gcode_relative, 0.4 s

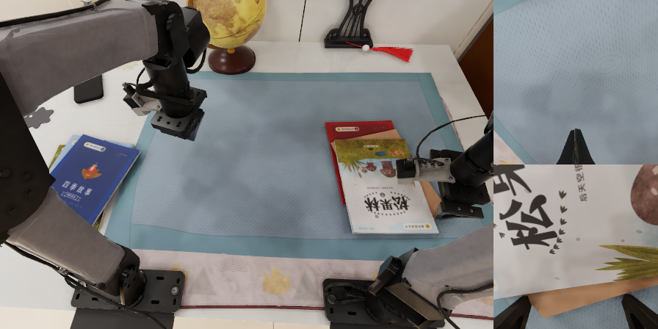R 208 -381 20, -2 0 -100, 99 -15 -2, 92. L 284 141 105, 1 0 -100, 96 -29 1, 0. Camera -45 -5 545, 51 5 -86, 5 -100 -2

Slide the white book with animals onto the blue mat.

T1 G91 G1 X-3.0 Y13.1 Z0.4 A0.0 B0.0 C2.3 S92.0
